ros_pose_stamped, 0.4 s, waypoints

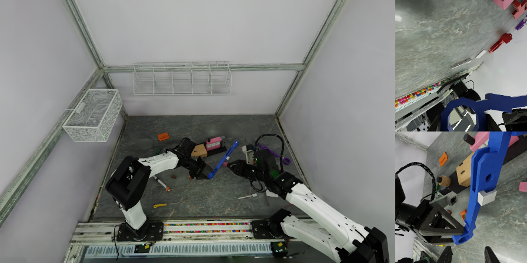R 235 -115 186, 53 62 -58, 6 -70 -71, 33. L 231 -16 114, -20 -81 -55, 57 -55 60, 42. Camera -114 58 871, 64 -2 -77, -2 -100 1
right_pose: {position: {x: 0.2352, y: -0.1149, z: 0.1855}, orientation: {x: -0.884, y: 0.079, z: -0.265, w: 0.377}}
right_gripper: {position: 0.0329}
left_pose: {position: {x: 0.2305, y: -0.0155, z: 0.1135}, orientation: {x: 0.851, y: 0.226, z: -0.230, w: 0.416}}
left_gripper: {position: 0.0418}

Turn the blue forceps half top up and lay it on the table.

right_pose: {position: {x: 0.2357, y: -0.1147, z: 0.1862}, orientation: {x: -0.883, y: 0.078, z: -0.267, w: 0.378}}
right_gripper: {position: 0.0340}
left_pose: {position: {x: 0.2281, y: -0.0305, z: 0.1624}, orientation: {x: 0.776, y: 0.184, z: -0.337, w: 0.501}}
left_gripper: {position: 0.0297}
